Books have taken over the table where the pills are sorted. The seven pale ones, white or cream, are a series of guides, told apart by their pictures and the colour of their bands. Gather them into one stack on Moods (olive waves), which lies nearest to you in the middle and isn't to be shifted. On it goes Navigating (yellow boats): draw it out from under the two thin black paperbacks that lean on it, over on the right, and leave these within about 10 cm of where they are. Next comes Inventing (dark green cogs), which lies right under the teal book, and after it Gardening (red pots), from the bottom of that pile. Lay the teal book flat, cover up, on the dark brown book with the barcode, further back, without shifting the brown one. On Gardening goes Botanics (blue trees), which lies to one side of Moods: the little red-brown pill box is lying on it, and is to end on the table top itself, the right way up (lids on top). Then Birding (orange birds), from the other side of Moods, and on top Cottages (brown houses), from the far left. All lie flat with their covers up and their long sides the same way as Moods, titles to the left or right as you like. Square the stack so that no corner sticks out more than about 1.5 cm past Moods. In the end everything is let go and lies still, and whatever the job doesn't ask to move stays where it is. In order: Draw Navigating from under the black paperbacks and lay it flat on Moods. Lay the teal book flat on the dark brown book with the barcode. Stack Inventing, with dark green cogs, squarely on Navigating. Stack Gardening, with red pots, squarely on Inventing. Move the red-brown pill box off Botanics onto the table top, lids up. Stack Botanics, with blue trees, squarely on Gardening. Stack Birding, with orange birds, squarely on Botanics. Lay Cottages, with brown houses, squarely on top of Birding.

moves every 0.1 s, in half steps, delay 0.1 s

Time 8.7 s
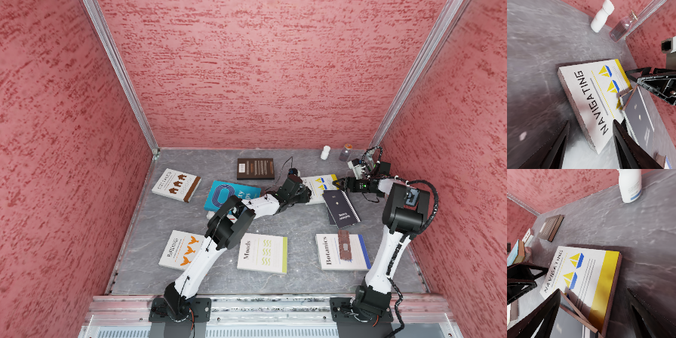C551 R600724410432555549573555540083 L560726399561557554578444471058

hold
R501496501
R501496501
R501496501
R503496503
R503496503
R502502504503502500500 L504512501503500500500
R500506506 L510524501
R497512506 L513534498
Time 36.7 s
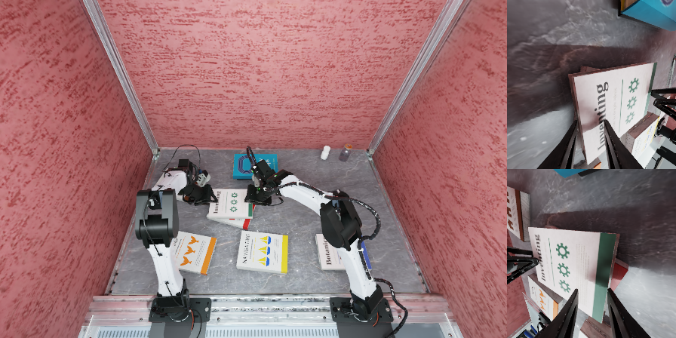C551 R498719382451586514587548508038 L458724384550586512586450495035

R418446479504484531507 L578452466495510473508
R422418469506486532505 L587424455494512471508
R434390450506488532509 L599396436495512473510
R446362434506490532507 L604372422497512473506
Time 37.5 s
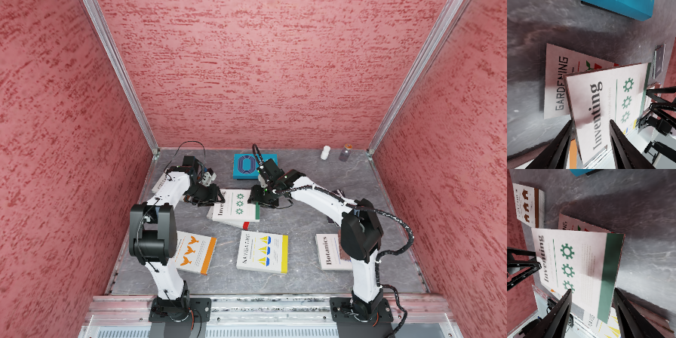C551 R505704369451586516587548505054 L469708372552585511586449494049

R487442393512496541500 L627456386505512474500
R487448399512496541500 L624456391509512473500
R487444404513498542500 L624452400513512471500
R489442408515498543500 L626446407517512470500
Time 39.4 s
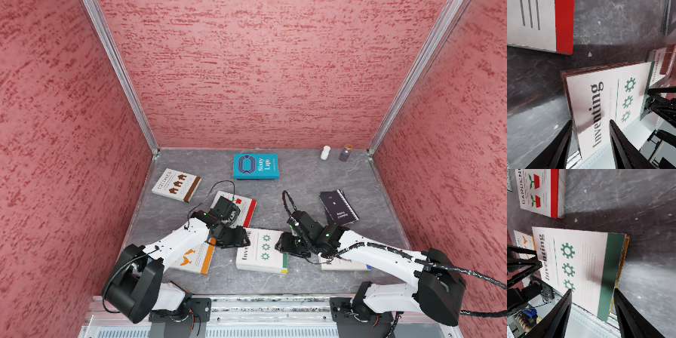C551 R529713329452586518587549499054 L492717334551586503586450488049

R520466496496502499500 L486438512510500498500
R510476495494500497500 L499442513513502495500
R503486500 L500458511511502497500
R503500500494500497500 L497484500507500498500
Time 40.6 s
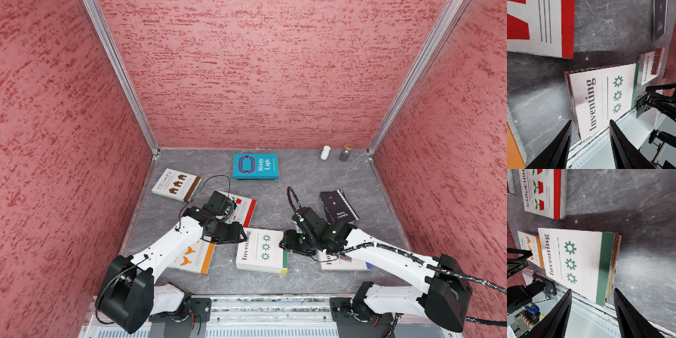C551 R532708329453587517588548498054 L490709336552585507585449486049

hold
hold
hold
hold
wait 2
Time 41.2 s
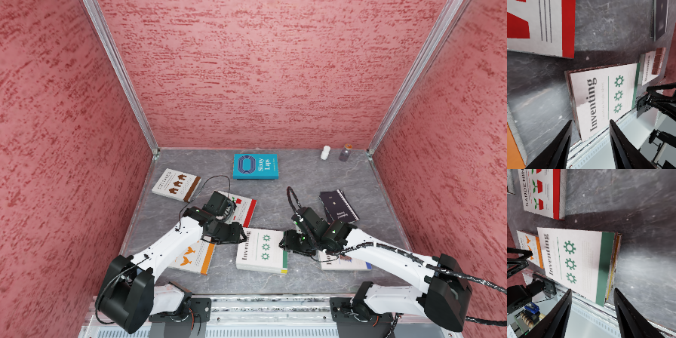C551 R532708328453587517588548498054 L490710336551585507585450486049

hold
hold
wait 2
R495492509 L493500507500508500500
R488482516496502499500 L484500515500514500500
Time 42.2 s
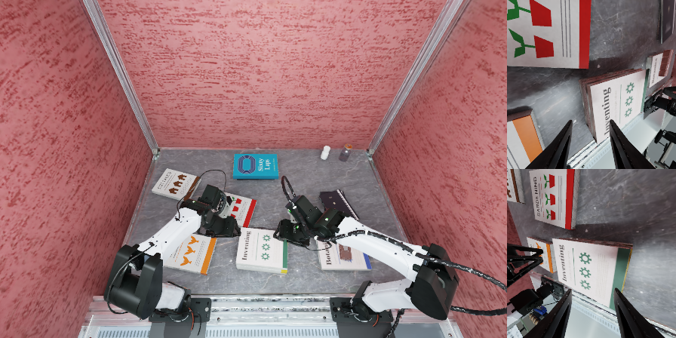C551 R523700339451585517586551494054 L481711346549587506586453482049

R409484623491518519500 L432498601494526495506
R409504623492518520500 L432500601494526495506
R416524610497514519500 L438500595493524493505
R424534601501512517500 L440502592494522492500
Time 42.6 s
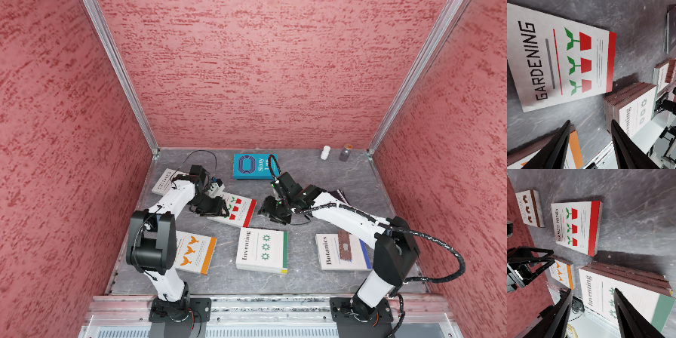C551 R511701357448584517583554485054 L470712365548587503585454477054

R438546579502508515500 L450514581494518492500
R449552567503506514500 L456524574494514492500
R458558554503506511500 L475540551494510492500
R461558551505506510500 L487550535494506492500
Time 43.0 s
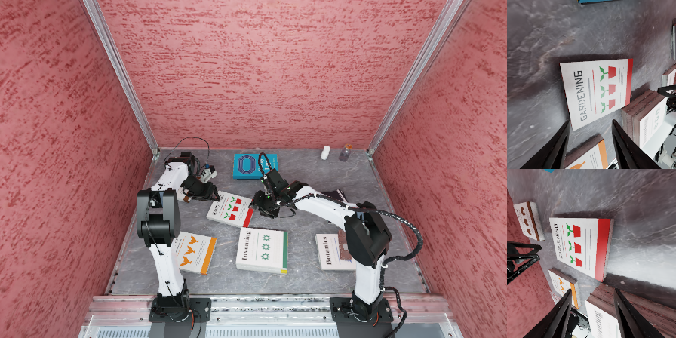C551 R503712368446583517580556481054 L459716383548587503584455470055

R468550538505504510500 L500552511494502492500
R477542528506502508500 L509548505494500492500
R485530516505502507500 L511536500494500492500
R492528509502502504500 L512536487490500491500
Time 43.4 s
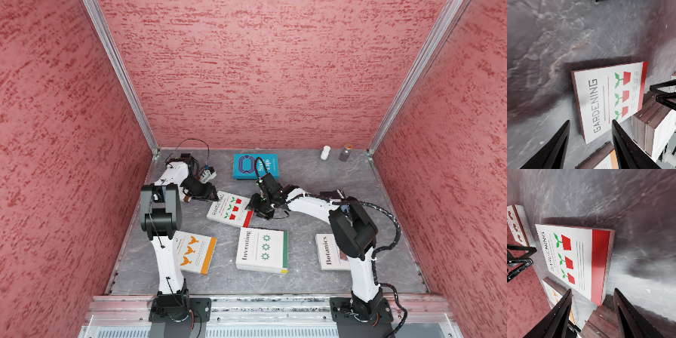C551 R500722372446582518580557480054 L458723386548587501583454469055

R499526501 L512528484488500492500
R501526499 L512520484488500492500
R503520497 L511514488491500492500
R503518497 L511512488491500492500
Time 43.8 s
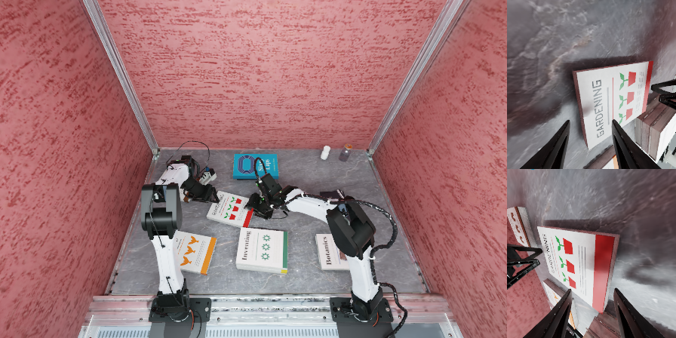C551 R499723373445581519579558481054 L458725386548587501583454469055

R504518496 L512512487490500491500
R504518496 L512512487488500492500
R504516496 L511510488490500493500
R501510499 L508506491494500495500
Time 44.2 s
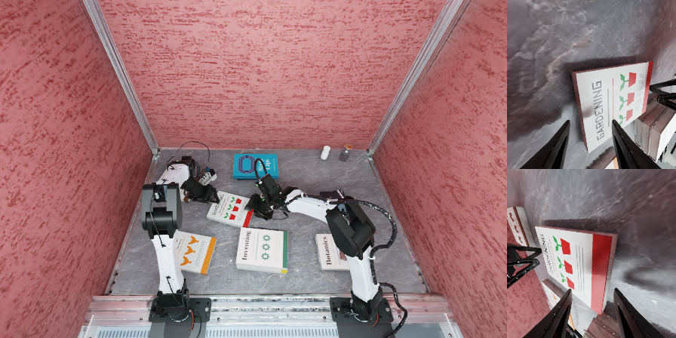C551 R499724373445581519579558480054 L458726386550587500583452470055

L505498494
L504496496
L501496496
hold
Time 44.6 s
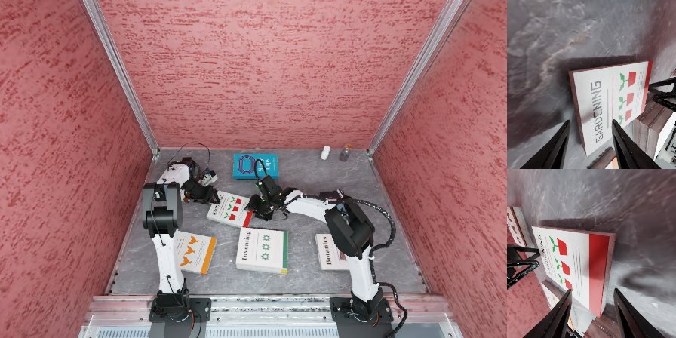C551 R499725373445581519579558480054 L459727385552586498582450471055

hold
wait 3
R500508500 L501502499
R499514504 L501506499
R493518505 L510510498
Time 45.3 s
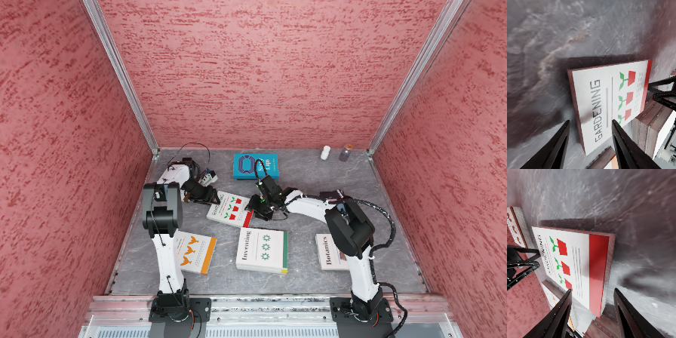C551 R499726373445581519579558480054 L459727384552585497581449471055

R486522506 L516512501503498503500
R479516508 L521510500
R472510510 L526508502
R461498513506498508500 L532502494501502496500
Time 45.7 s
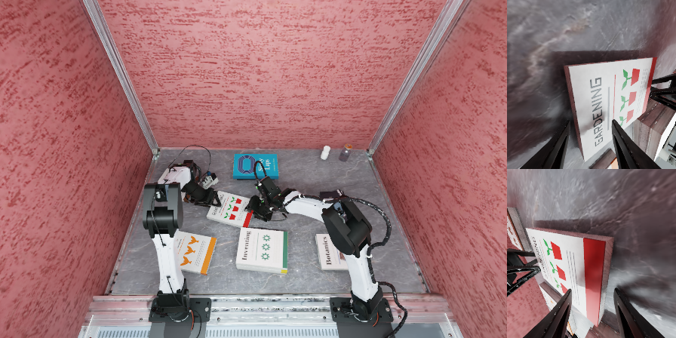C551 R498728374444581519578559479054 L461729383552585497581449472055

R451486512511494515500 L540498486495504490500
R441470511516490521500 L547492475491504483500
R423452513521488530500 L562488465486506477500
R427442512520488529500 L561482463483506477500
R430432509520488526500 L561478461482506478500
R430396509520488529500 L562444459482506475500
R428358507521486530500 L565410456482506475500
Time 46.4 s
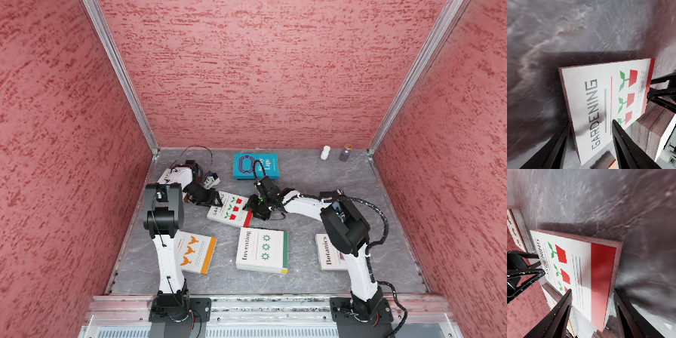C551 R497728375443580519577560479054 L462729383552585497581449472056

R432324503520486529500 L563370455480504474500
R434290501520486529500 L562336459485504475500
R432252503526486534500 L564314472495500476500
R433228499531484540500 L567308477500498476500
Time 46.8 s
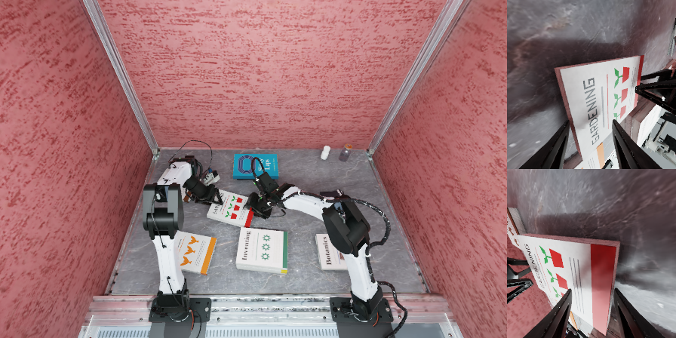C551 R497720374447583515580556477054 L463715381553585493581447474057

R457256464534478542500 L590352447503494476500
R480294433536472544500 L614400417502490474500
R504342401533468541500 L632442382496488475500
R511372388530466538500 L639458378497488473500
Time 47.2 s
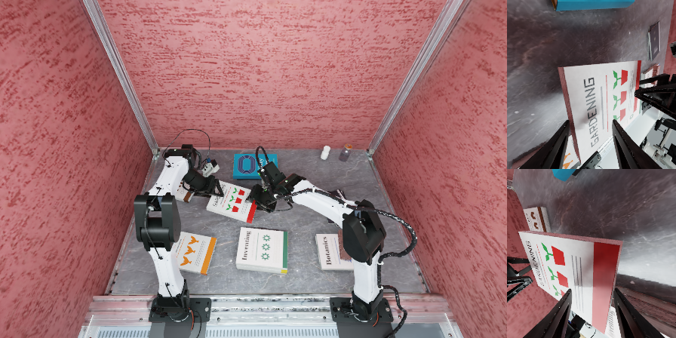C551 R502705368445582517579558480054 L467701375553585500582449475057

R509388386529466540500 L632462388502486474500
R505394388527464541500 L626458398505484474500
R505394391526464543500 L625452408510484474500
R504398395526464543500 L624448418514484472500
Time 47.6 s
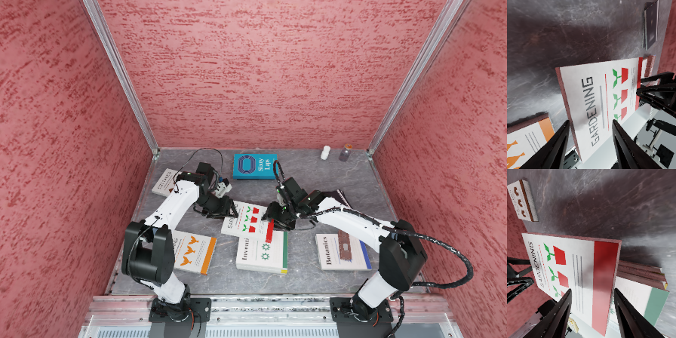C551 R518704348446583512582555485054 L482701352553585499583447482057

R492408408526466546500 L622458432519490471500
R481418423528468547500 L618466445521494468500
R456446459526474546500 L597494477520500469500
R436464490523478546500 L578512504518504468500
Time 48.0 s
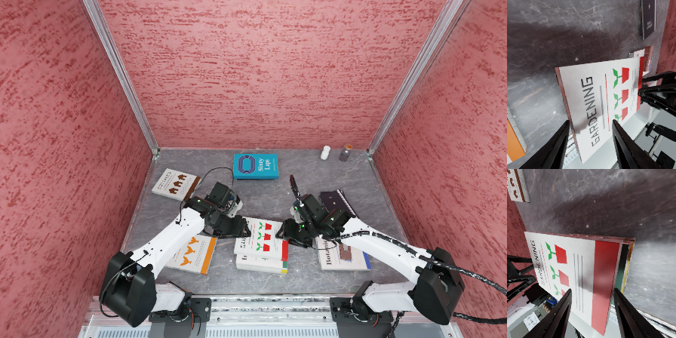C551 R529704332445583510582556490054 L493702335553585502584448485057

R424462512523480546500 L561508526517504470500
R423454519523482543500 L554496533519506471500
R428442516521484539500 L551476530519506474500
R435438514519484536500 L548466528517506475500
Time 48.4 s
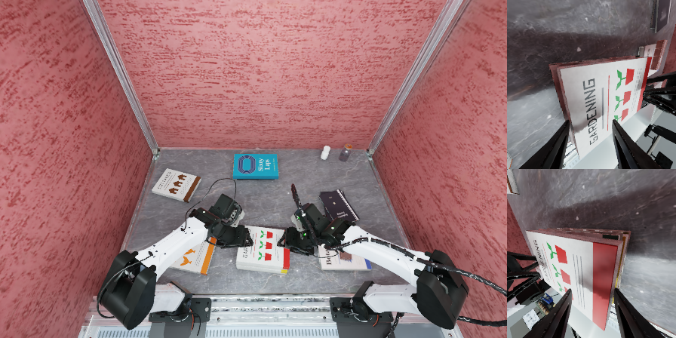C551 R530711330444582509582557491054 L494711332552585501585448487057

R451452509514488526500 L535470527516504482500
R466468504511490518500 L521482527515500489500
R484482499505492510500 L507490525513498498500
R502496491501494501500 L490498523510496504500
R515490487500494500500 L478492521509496505500
R529484483499494499500 L467486516506496505500
R524458489501496501500 L474462522510496504500
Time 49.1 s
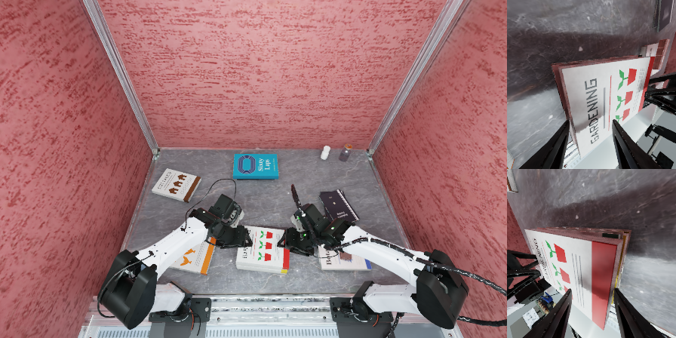C551 R530711329444582508582557492054 L493712332551586500585449488057

R513434495504496504500 L488436527514496499500
R501442496504496504500 L503436530517498496500
R496450499506496505500 L503452527517498496500
R500468497506496503500 L498476520511496500500
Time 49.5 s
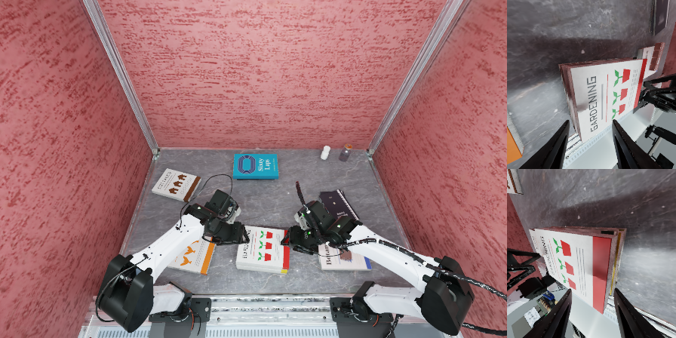C551 R532706329443582508581557492054 L491706333551586502585449488057

R501476496 L497484519510496501500
R500476497 L500484521511496500500
R499474499504496501500 L501482523511496500500
R497476500504496504500 L500482521511496500500
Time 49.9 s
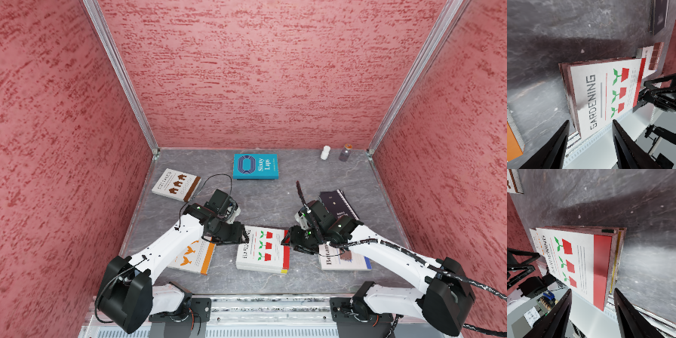C551 R533706329443582508582557492054 L491706333551586502586450488057

R496480502 L501484520511498500500
R499492499 L501490514508498500500
L502496510
L502498507
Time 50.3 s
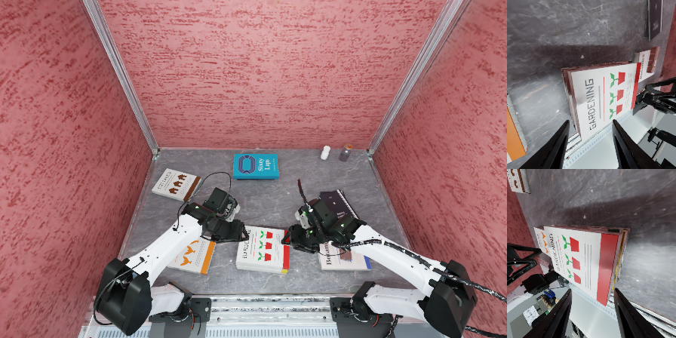C551 R533703329442581508581558494054 L490704335551586506586450487057

L502498504
hold
hold
hold
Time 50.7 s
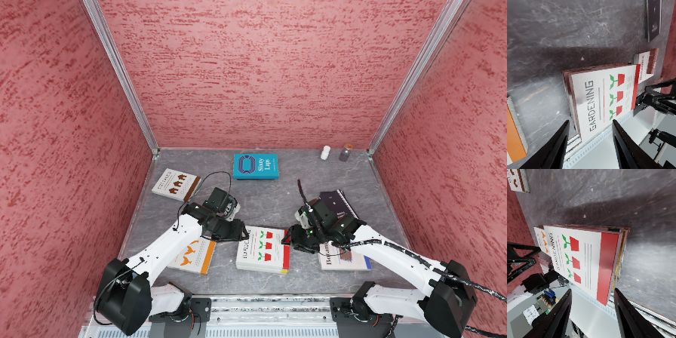C551 R533703328442581508581558494054 L491704335551586507586450486057

hold
R528508496498498487500
R559516492495494476500
R609520494493492458500
R644522497491492445500
R676524504490492434500
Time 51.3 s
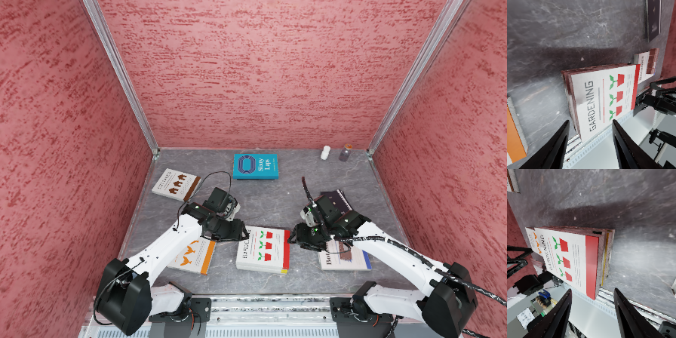C551 R541703330449586507586551494054 L491704335551586507586450486057

R693530509488492427500
R692540513487494426507
R682544515486494430507
R656554513489494444505
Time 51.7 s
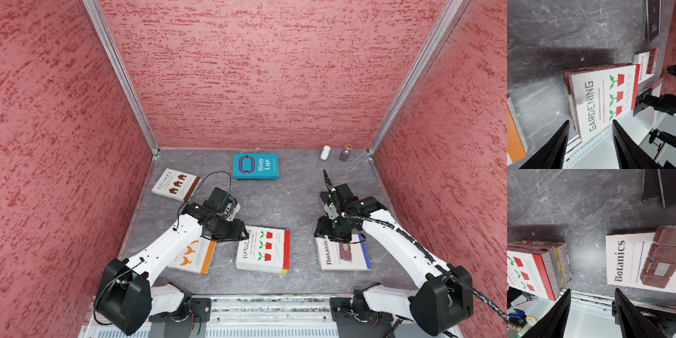C551 R567705336476597507596525489058 L491704335551586507586450486057

R636560514490494455500
R603560500487498469500
R579564485484500479500
R546552477484498485500
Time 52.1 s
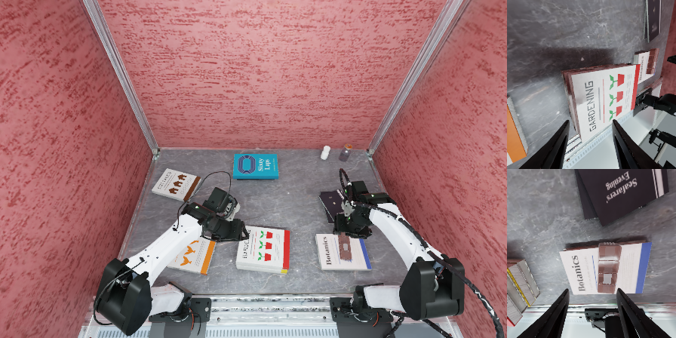C551 R586710341493600506599508487061 L491704335551586507586450486057

R526536478488498489500
R513526480490496491500
R510526477488498492500
R510526474488500492500
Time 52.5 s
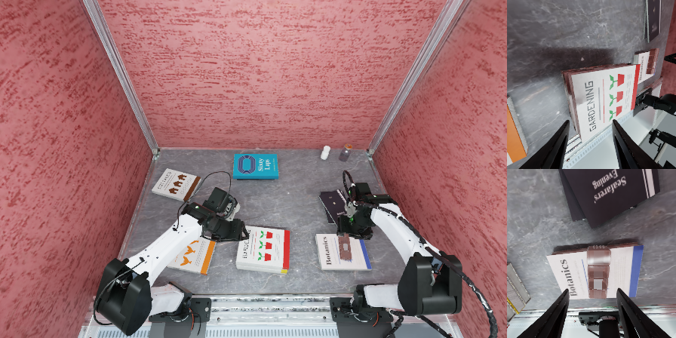C551 R589713341495600505599506487061 L491704335551586507586450486057

R510526474487500493500
R508520477487500493500
R505512486493500496500
R504506490
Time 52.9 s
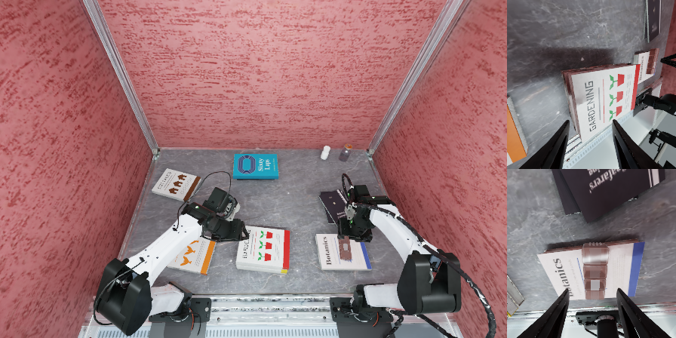C551 R590715339497600501599503487061 L491704335551586507586450486057

R502502491
R500498494
R500498497
hold
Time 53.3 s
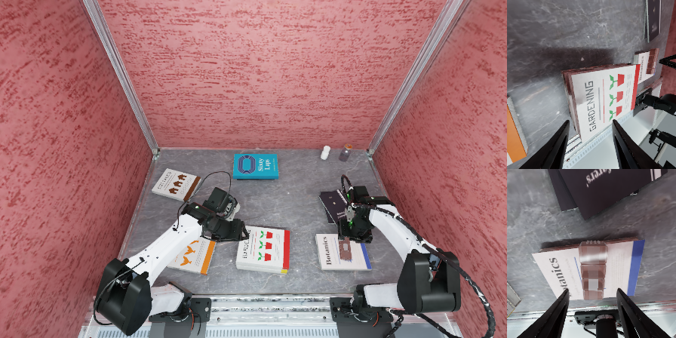C551 R591716338498600500599502487061 L491704335551586507586450486057

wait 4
R499510507503500500500
R499520510506500500500
R499538510
R500548511
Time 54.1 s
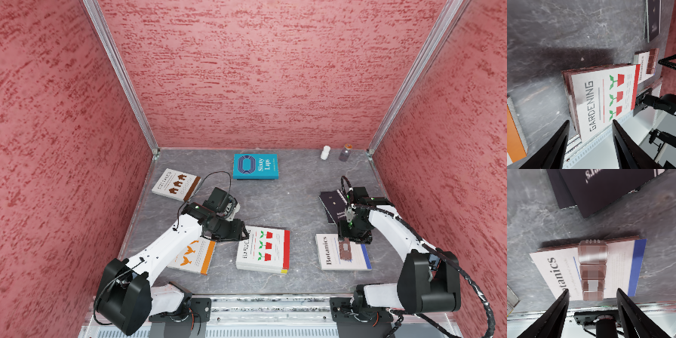C551 R591718338498600499599502487061 L491704335551586507586450486057

R499548510
R499544510503500500500
R499528510
R500516508500500500500
